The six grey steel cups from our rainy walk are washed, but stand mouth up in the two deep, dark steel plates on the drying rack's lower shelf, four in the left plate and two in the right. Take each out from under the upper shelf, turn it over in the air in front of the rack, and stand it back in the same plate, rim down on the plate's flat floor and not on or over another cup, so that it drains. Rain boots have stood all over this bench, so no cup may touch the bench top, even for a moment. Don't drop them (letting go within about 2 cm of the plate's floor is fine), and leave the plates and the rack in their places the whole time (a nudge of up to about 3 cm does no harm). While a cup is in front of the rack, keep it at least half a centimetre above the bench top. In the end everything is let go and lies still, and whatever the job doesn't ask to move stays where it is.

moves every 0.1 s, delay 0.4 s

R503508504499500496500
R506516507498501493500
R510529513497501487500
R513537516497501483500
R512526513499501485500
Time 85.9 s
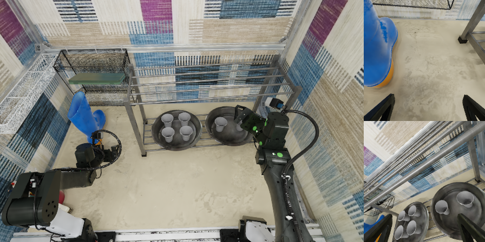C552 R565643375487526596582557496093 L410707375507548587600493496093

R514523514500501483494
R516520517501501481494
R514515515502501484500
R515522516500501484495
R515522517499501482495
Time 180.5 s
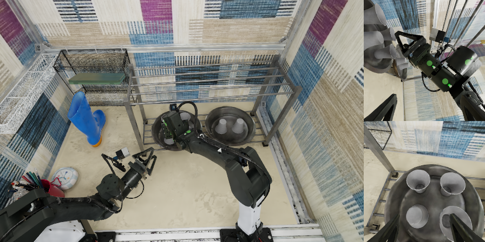C552 R494683390483560578598501520073 L474669344559489580504401484087

R509490494508489505500
R504494499506492504500
R493496502505493504500
R491499501504493503500
R492504500502494502500
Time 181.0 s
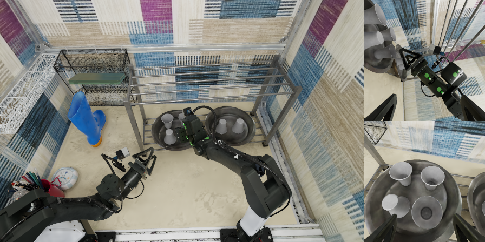C552 R507685387479558579596500526080 L474669344559489580504401484087

R493506500500495501500
R494507500500496501500
R495506500500496502500
R496506499500497502500
R496506500499497502500
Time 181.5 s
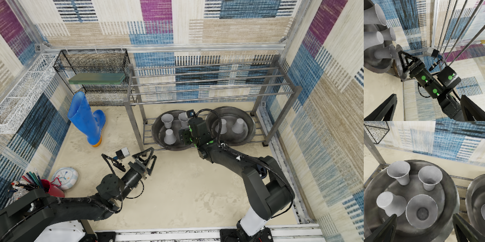C552 R509687388475554580595500531080 L474669344559489580504401484087

R496502500500497502500
R496500500500497502500
R497497500500497502500
R497497499500497502500
R497498499
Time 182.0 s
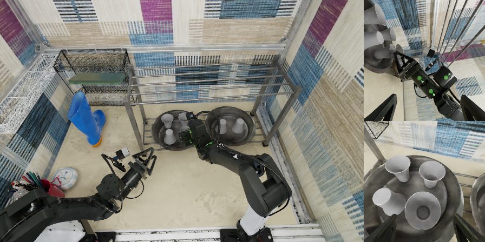C552 R509691388474555579595499532080 L474669344559489580504401484087

R497497499
R497498499
R498498499
R499498500
hold
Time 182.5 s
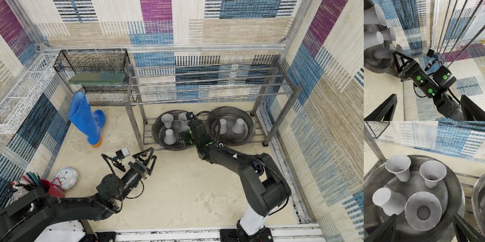C552 R509691388473555579594500533080 L474669344559489580504401484087

hold
hold
hold
hold
hold
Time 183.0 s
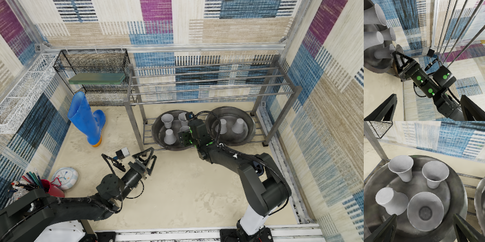C552 R508691388471555578594501535080 L474669344559489580504401484087

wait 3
R500494502499501499500
R499490504498500498500
R497484507495500498500
R494478511494500497500
R494489512493500497500
R496508510490500496500
R499531504489500495500
R501538500490500495500
R500530498493500497500
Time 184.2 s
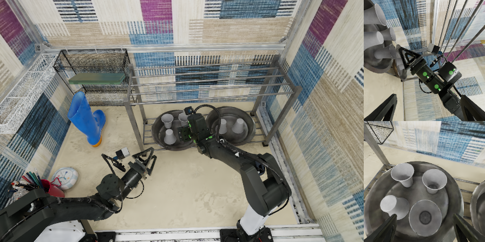C552 R507684391471555578594501534080 L474669344559489580504401484087

R500523499495500499500
R499522499496500499500
R499521500497500499500
R499521501
R498518502
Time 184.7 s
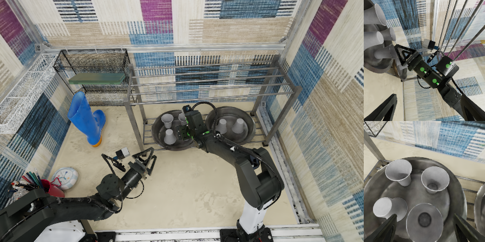C552 R506689393473562574594500534080 L474669344559489580504401484087

R498517503
R498517503
R498515502
R499513501
R499510500
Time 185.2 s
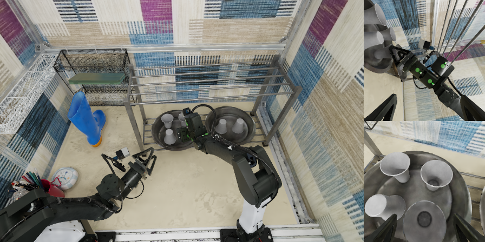C552 R506694393474563573594500534080 L474669344559489580504401484087

R500509500
R500510500
R500510499
R500509499
R499506499
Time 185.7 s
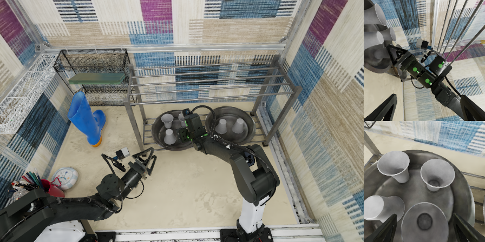C552 R506696394474563573594500534080 L474669344559489580504401484087

R499503499
R500501500
hold
hold
R500500500500500500494
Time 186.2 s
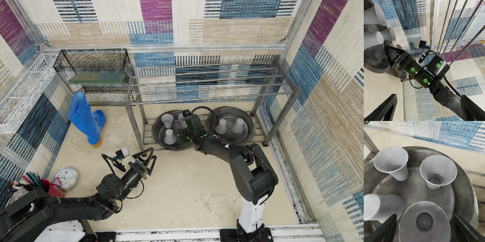C552 R506698393474564572594500534080 L474669344559489580504401484087

R500500500500500500494
R500500500500500500488
R500500500500500500488
R500500500500500500488
R500500500500500500488
R500500500500500500488
R500500500500500500494
